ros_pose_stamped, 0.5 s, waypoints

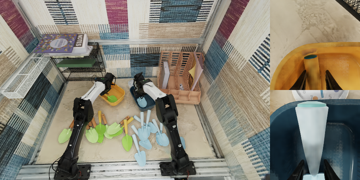R 519 -101 47, 36 13 -92, 35 -94 0, 34. L 573 208 36, 41 41 -82, 71 -70 1, 35. Camera -120 -60 882, 64 -1 -77, -3 -100 -1
right_pose: {position: {x: 0.5187, y: -0.1009, z: 0.0468}, orientation: {x: -0.965, y: -0.172, z: -0.195, w: 0.034}}
right_gripper: {position: 0.0344}
left_pose: {position: {x: 0.5727, y: 0.2078, z: 0.0357}, orientation: {x: -0.878, y: -0.369, z: -0.281, w: 0.115}}
left_gripper: {position: 0.0347}

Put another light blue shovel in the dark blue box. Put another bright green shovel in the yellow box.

right_pose: {position: {x: 0.4721, y: -0.1175, z: 0.1106}, orientation: {x: -0.971, y: -0.169, z: -0.167, w: 0.026}}
right_gripper: {position: 0.0357}
left_pose: {position: {x: 0.4985, y: 0.1481, z: 0.1128}, orientation: {x: -0.894, y: -0.326, z: -0.295, w: 0.083}}
left_gripper: {position: 0.0362}
